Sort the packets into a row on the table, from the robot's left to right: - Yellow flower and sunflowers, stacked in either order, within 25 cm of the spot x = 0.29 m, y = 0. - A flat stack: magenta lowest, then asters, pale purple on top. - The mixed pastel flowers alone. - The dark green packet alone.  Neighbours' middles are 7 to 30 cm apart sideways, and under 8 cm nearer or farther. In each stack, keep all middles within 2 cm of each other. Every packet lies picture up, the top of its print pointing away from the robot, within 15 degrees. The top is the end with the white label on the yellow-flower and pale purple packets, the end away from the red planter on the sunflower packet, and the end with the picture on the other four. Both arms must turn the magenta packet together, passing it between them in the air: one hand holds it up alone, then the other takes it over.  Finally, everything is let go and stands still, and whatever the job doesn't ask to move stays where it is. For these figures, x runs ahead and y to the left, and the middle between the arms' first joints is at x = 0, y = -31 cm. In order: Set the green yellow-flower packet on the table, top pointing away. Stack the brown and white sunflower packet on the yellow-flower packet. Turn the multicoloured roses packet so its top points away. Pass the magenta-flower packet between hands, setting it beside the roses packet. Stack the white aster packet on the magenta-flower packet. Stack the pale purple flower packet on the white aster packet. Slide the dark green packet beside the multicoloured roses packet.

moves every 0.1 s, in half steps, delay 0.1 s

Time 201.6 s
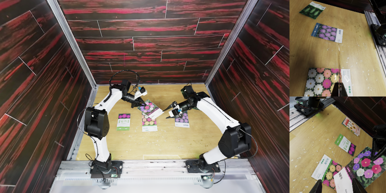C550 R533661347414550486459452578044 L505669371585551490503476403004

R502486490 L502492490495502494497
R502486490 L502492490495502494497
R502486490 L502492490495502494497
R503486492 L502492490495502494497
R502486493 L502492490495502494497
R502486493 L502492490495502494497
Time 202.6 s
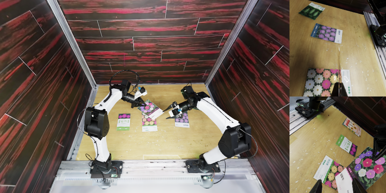C550 R533661347414549485460454579044 L505668371586550489502475403004

R502488496 L500496494
R500488497 L502496496
R500488497 L500496497
R500488497 L500496497
R500488497 L500496497
R500488497 L500496497
R500488497 L500496497
R500488497 L500496497
R500488497 L500496497
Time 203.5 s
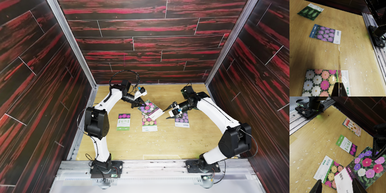C550 R533661347414549485460454579044 L505668370586549488502474403004

R500488497
R500488497
R500488497
R500490497
R500492497
R500496500
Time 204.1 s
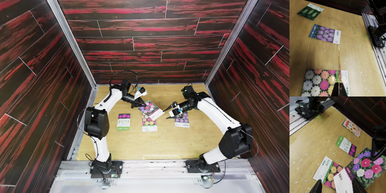C550 R533660346414549486460453579044 L505668370586549488502474404004

hold
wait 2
R501484520494506500500
R501470538489514502500
R493472566464526501500
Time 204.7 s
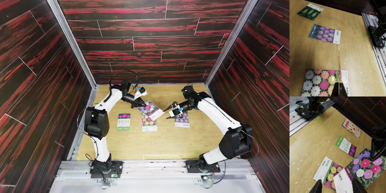C550 R533657347414548486462454580044 L505668370586549488502474404004

R490488587441536498500
R488518603414546492500
R486534610399552489500
R475540597412548489500
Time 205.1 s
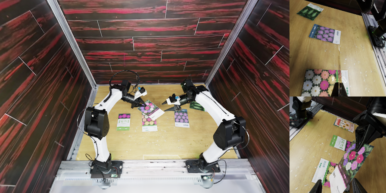C550 R531657361412546488479484596044 L505668370586549488502474404004

R464542584428540490500
R455552549450528490496
R450560527464518491500
R445546510483510496490
